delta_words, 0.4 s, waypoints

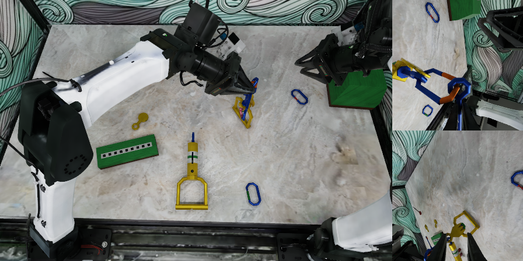R 259 507 411, -52 73 44, 66 67 -34, 24. L 116 505 344, 85 50 -16, 48 -86 -16, 6. Camera 698, -2 91 42, 100 2 0

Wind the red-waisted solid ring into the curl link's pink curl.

R right 24 down 23 away 5 tipnear 17 cw 19 tipright 1 open 1 L left 27 down 4 away 15 tipnear 19 ccw 7 tipleft 2 close 6
